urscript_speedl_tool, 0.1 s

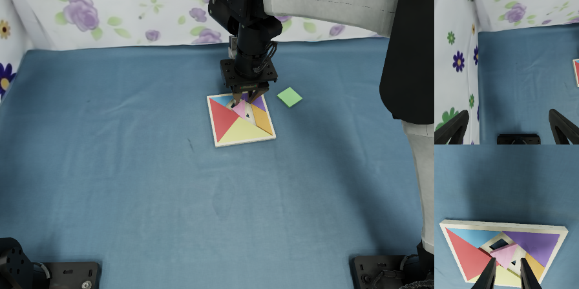R 69 467 367, -2 100 -6, 98 3 19, 28. L -327 182 275, 0 89 46, 100 0 0, 94. Camera 497, 2 88 47, 100 -3 0

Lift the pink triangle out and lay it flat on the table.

speedl(in_tool([-0.004, 0.001, 0.008, 0.00, 0.04, 0.71]), a=5) # right
rq_move(181) # right
speedl(in_tool([0.000, 0.000, 0.000, 0.00, 0.00, 0.00]), a=5) # left
rq_move(0) # left
